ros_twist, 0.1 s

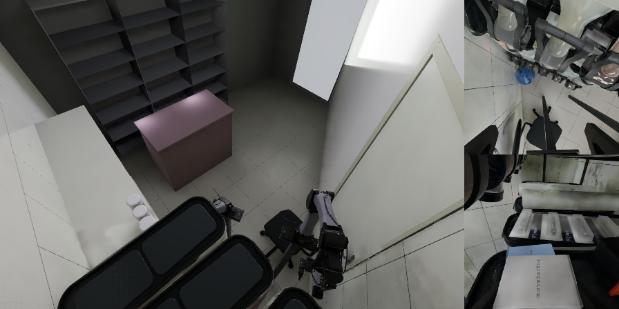R 345 -155 159, 48 85 -23, 88 -48 6, 71. L 278 273 514, 44 -2 -90, -1 -100 1, 92. Camera 554 42 1526, -59 -25 -77, -39 92 0

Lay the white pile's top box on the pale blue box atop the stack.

right_twist: {linear: {x: 0.000, y: 0.000, z: 0.000}, angular: {x: 0.03, y: -0.01, z: 0.00}}
right_gripper: {position: 0.068}
left_twist: {linear: {x: 0.000, y: 0.000, z: 0.000}, angular: {x: 0.00, y: 0.00, z: 0.00}}
left_gripper: {position: 0.092}
